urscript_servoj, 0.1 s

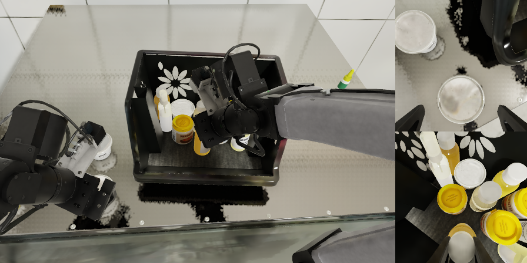R joints 23 78 42 -15 -1 -3, 319 -87 96, 57 27 -78, 43 -90 0, 27. L joints -17 54 27 -34 7 12, 212 151 62, 42 -24 -87, -50 -86 0, 92. Camera -74 3 556, 63 -12 -76, -12 -99 5
servoj([0.3936, 1.3534, 0.7366, -0.2692, -0.0211, -0.0495]) # right
rq_move(181) # right
servoj([-0.2991, 0.9347, 0.4676, -0.5892, 0.1215, 0.2032]) # left
rq_move(1) # left

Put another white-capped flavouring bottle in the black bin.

servoj([0.3730, 1.3850, 0.7552, -0.2343, -0.0292, -0.0605]) # right
rq_move(255) # right
servoj([-0.3076, 0.9771, 0.4394, -0.5085, 0.1162, 0.1954]) # left
